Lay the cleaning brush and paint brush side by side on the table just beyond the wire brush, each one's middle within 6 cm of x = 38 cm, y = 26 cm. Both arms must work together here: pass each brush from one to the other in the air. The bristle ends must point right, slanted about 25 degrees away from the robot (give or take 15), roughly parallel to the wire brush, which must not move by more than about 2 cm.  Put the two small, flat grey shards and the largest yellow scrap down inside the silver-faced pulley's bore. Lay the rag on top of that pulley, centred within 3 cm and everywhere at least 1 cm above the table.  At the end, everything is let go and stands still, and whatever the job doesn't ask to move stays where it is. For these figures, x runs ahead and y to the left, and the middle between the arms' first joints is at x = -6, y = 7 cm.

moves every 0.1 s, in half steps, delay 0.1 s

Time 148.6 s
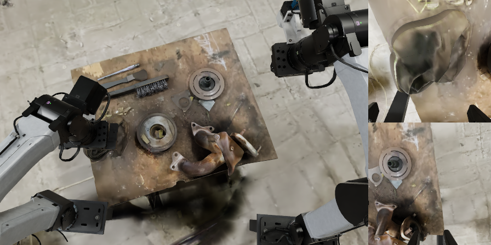C572 R557654332490596526599507514026 L442692298501600507600500497093

L495510508506518497500
L501506508506512497500
L501502506504508498500
L502502504504506498500
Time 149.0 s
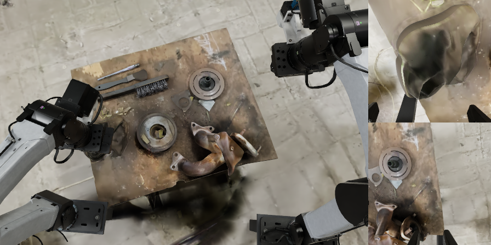C572 R557654332490596526599507514026 L441693299501600509599500489093

hold
hold
hold
hold
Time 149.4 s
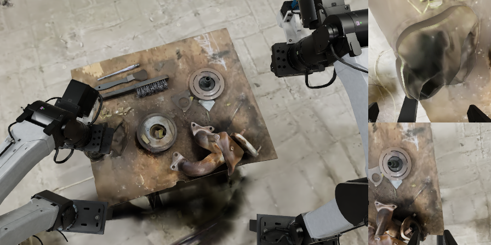C572 R557654332490596526599507514026 L441693299502600509599500487093

hold
hold
hold
hold
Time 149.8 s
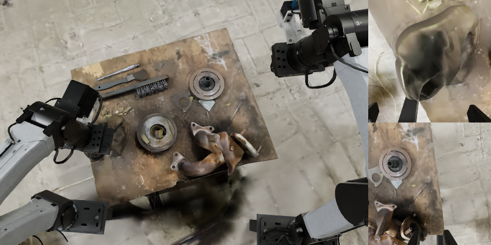C572 R557654332490596526599507514026 L441694299502599510599499487093

L500504500
L500508500
L498524502
L498538504498502498500
L497550508
L501556512500504498500
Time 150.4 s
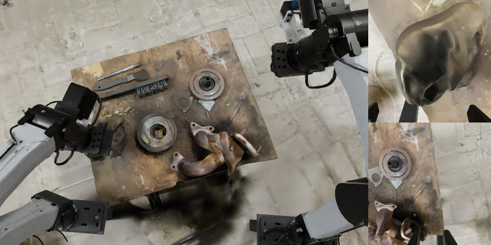C572 R557654332490596526599507514026 L439697298502600509599500487093

L505550514
L509540515
L508526517
L507520513
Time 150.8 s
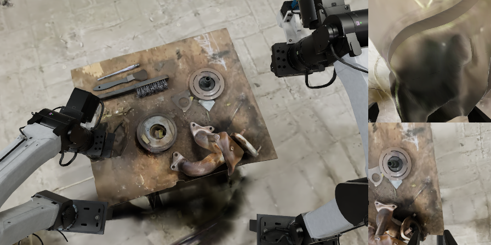C572 R557654332490596526599507514026 L439705299501600509599500486093

L507512509
L506510505
L504506502
L502506498
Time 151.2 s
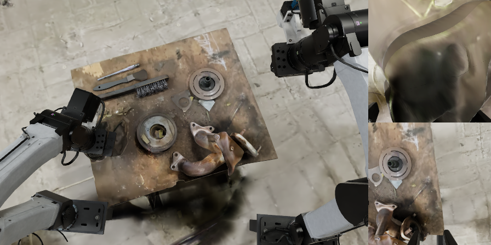C572 R557654332490596526599507514026 L439706300502599511599499486093

L502506496496502500495
L502506496496500500495
L502506496496500500492
L502504498498500500492
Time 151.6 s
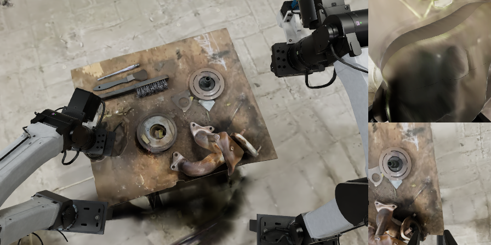C572 R557654332490596526599507514026 L440707300502599511599500485089

L502502498498500500492
L500502498498500500492
L500500498498500500492
L498498498498500500506
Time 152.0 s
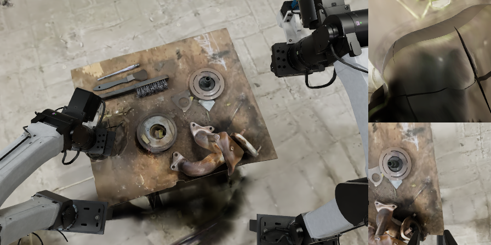C572 R557654332490596526599507514026 L440707301503599511599498485085

L498486498
L498474500
L506452501
L514430501
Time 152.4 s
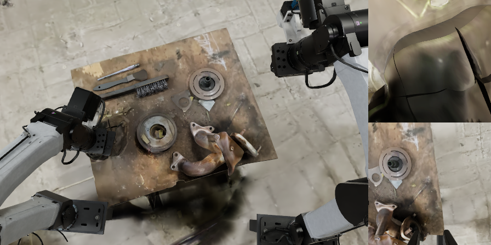C572 R557654332490596526599507514026 L440706300503600509599498485085

L542406506
L564392506
L594396505
L608406506498492504500
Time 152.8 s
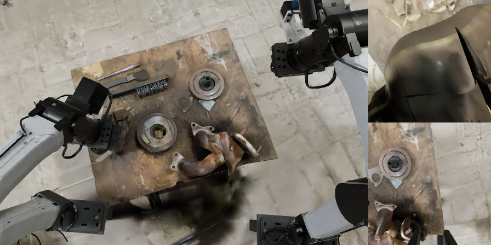C572 R557654332490596526599507514026 L448693302505599511598497481084

L620450505495488506500
L622486505497486508500
L600520503499484506500
L584534508502484504500
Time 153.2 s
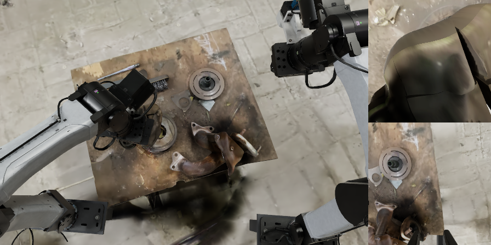C572 R557654332490596526599507514026 L470687303504600508598498478084

L555524515506484501500
L538508522510488497500
L524492522512490495500
L518486520510494497500
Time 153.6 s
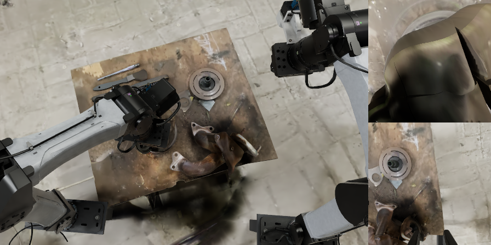C572 R557654332490596526599507514026 L477693302501600505599500483084

L513486515508496499500
L511486513508496499500
L509486513508498499500
L509486513508498499500
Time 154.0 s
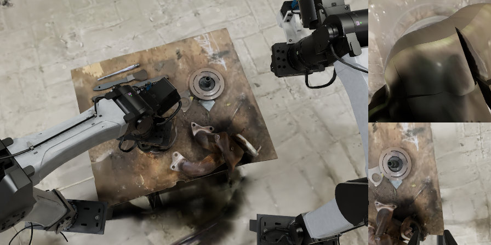C572 R557654332490596526599507514026 L478693303502600507599499484084

L509488511506498499500
L505492509
L502496504
hold
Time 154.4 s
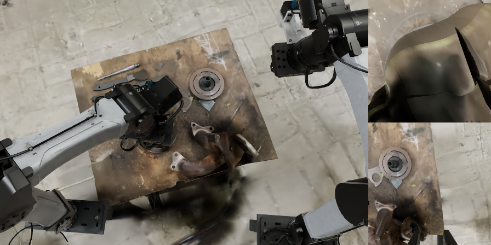C572 R557654332490596526599507514026 L479691304503600509599499485084

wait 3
L500504498
L500506496
L503518494
L505528492
L503538490
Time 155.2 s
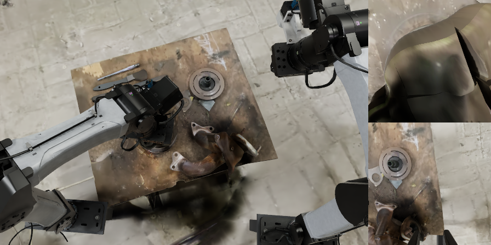C572 R557654332490596526599507514026 L480692304504599511599498485084

L497544490
L493538491
L495530493
L495520493
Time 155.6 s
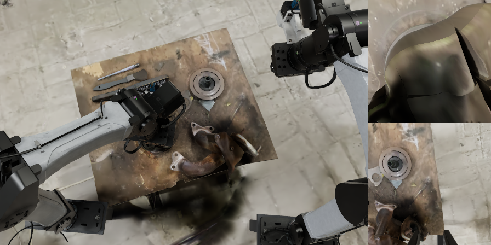C572 R557654332490596526599507514026 L480695304503599510599498485084

L493516493
L491516491
L491516491
L491516491498500504514
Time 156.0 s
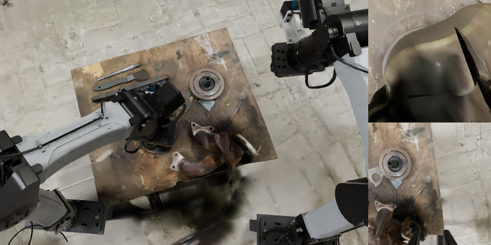C572 R557654332490596526599507514026 L481696304504599511599498485084

L491514491498500504510
L495504493500500502507
L496496496
L498476498
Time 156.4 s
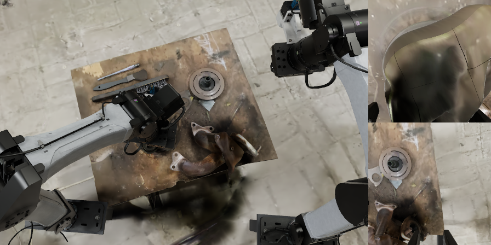C572 R557654332490596526599507514026 L480698303503599510599499485093

L498458496
L494434497
L494412499
L477392512509498495500
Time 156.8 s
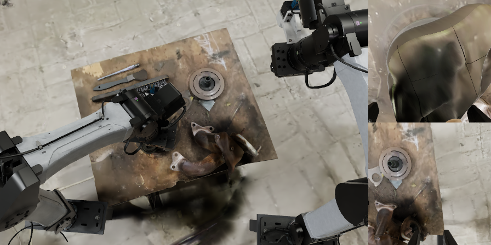C572 R557654332490596526599507514026 L480694303502600509599500485093

L456382522511498493500
L422380539513496493500
L399380555515498493500
L383390566515500493500
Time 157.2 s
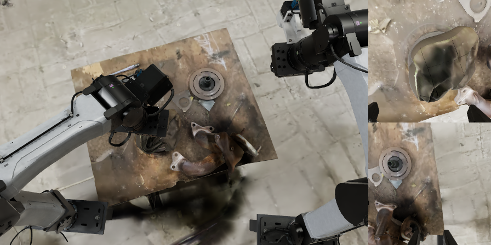C572 R557654332490596526599507514026 L472676310506598516599495491093

L379398567517504494500
L386408564515508491500
L398414557515512489500
L430428540513514489500
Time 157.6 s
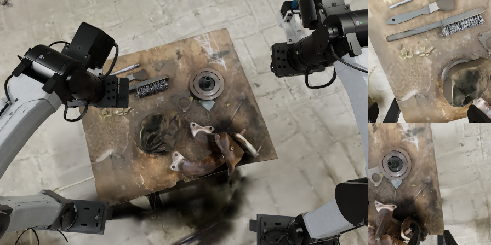C572 R557654332490596526599507514026 L453665321506597524600494497093

L457440526513516489500
L485458509509516491500
L500468502505514492500
L504472498505512492500
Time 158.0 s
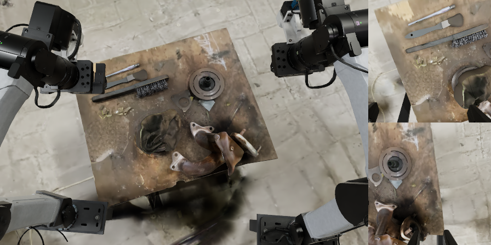C572 R557654332490596526599507514026 L444659326509596527600492495093

L506474501505508492500
L506478501505506494500
L506478503505506494500
L506480503507506495500
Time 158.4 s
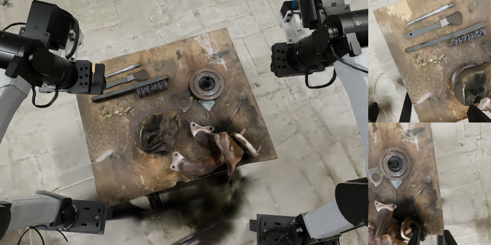C572 R557654332490596526599507514026 L444658326510596526599492492093

L506484503505504494500
L502490500
L502490500
L500492500
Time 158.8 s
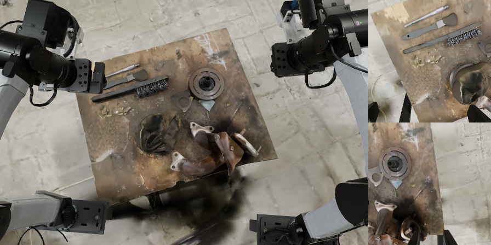C572 R557654332490596526599507514026 L445656326512595527599490490093

L500494498
hold
hold
hold
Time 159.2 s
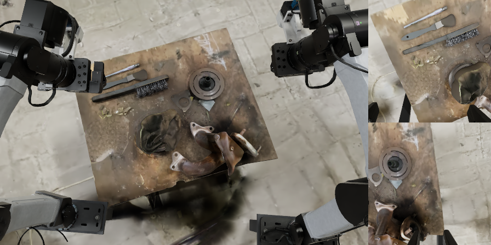C572 R557654332490596526599507514026 L445656326513595528599489490093

hold
hold
hold
hold
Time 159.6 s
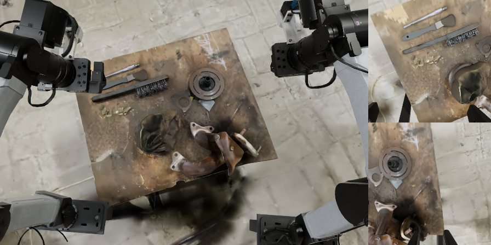C572 R557654332490596526599507514026 L445655326513595528599489490093

hold
hold
hold
hold
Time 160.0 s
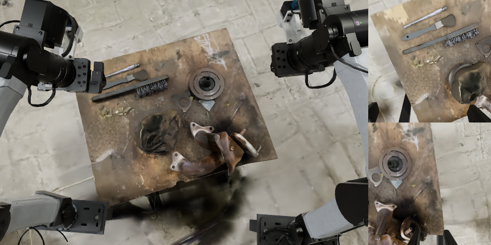C572 R557654332490596526599507514026 L445655326513595528599489490093

hold
hold
hold
hold
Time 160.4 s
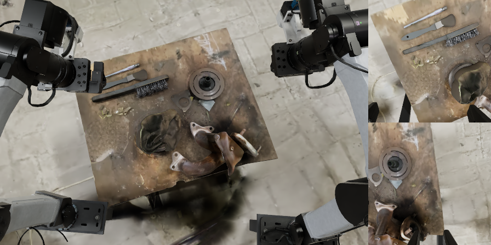C572 R557654332490596526599507514026 L445655326513595528599489490093

done
